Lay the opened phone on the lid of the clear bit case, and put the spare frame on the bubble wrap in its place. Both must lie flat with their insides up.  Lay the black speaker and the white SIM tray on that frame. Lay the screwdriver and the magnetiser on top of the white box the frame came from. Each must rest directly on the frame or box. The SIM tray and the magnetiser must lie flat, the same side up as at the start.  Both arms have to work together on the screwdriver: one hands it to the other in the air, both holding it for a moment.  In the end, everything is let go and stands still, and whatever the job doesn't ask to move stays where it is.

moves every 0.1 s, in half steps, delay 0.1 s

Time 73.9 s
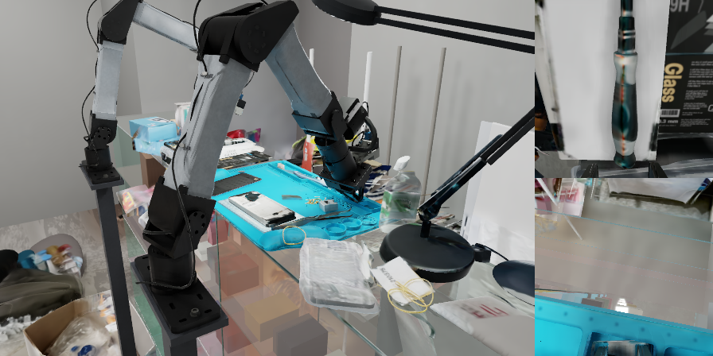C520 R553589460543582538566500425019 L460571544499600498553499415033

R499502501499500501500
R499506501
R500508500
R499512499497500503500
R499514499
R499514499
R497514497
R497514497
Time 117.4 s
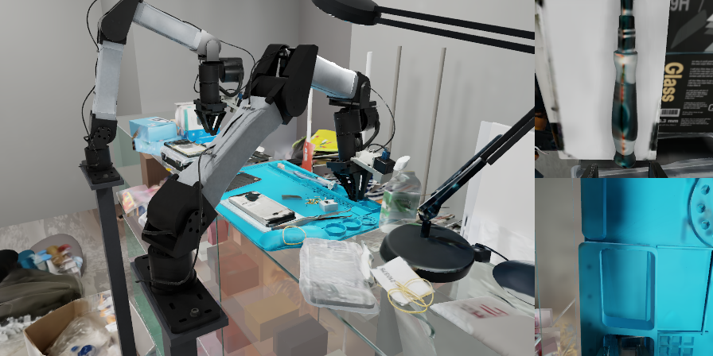C520 R553589459516597480415503448017 L459571544499600498553499415033

R496492504
R496492504
R496492504
R496492504
R496492504
R496492504
R496492504
R496492504
R496492504
R496492504
R496492504
R496492504
R497498506
R500504508
R503508509
R503510509
R503510509
R503510509
R503510509
R503510509
R503510509
R503510509
R503510509
R503510509
R503510509
R503510509
R503510509
R503510509
R503510509
R503510509
R503510509
R503510509504500499495
R503510509504500499495
R503510509
R500510506
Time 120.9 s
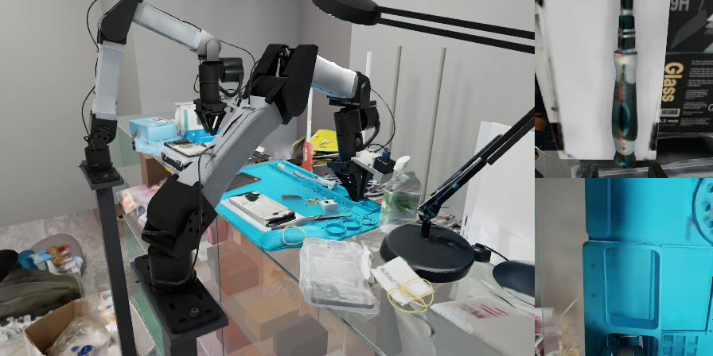C520 R553589459516597481415504448013 L459571544499600498553499415033

R500510506
R500510506
R500510506
R500510506
R500510506
R500510506
R500510506
R500510506
R500510506
R500510506
R500510506
R500510506
R500510506
R500510506
R500510506
R500510506
R500510506
R500510506
R500510506
R500510506
R500510506
R500510506
R500510506
R500510506
R500510506
R500510506
R500510506
R500510506
R500510506
R500510506
R500510506
R500510506
R500510506
R500510506
R500510506
R500510506
R500510506
R500510506
R500510506
R500510506
R500510506
R500510506
R500510506
R500510506
R500510506
R500510506
R500510506
R500510506
R500510506
R500510506
R500510506
R500510506
R500510506
R500510506
R500510506
R500510506
R500510506
R500510506
R500510506
R500510506
R500510506
R500510506
R500510506
R500510506
R500510506
R500510506
R500510506
R500510506
R500510506
R500510506501500499506
R500510506501500499506
R501510507501500499505
R503510509
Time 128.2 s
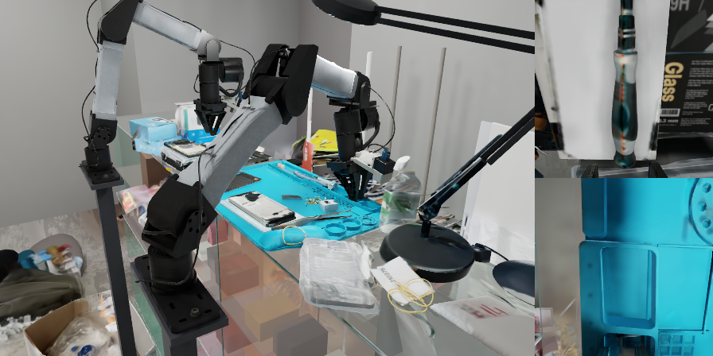C520 R553589459516597481415503448017 L459571544499600498553499415033

R504510507
R504510507
R504510507
R504510507
R504510507
R503510509
R504510507
R504510507
R504510507
R504510507
R504510507
R504510507
R504510507
R504510507
R504510507
R504510507503500497495
R504510507503500497495
R503510506501500499495
R501510504
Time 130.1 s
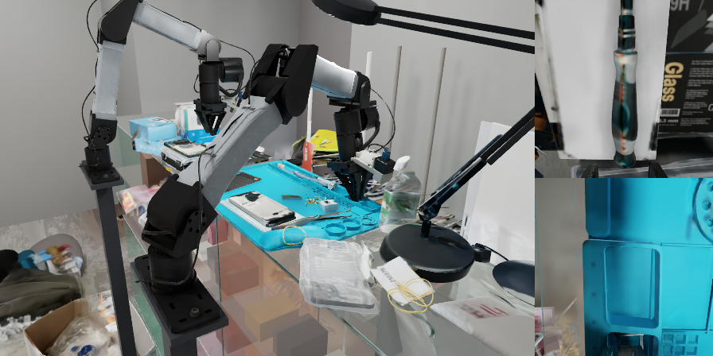C520 R553589460516597481415504448013 L459571544499600498553499415033

R500510506
R500510506
R500510503
R500510503
R500510503
R500510503
R500510503
R500510503
R500510503
R500510503
R500510503
R500510503
R500510503
R500510503
R500510503
R500510503
R500510503500500500508
R500510503500500500508
R501510504501500499506
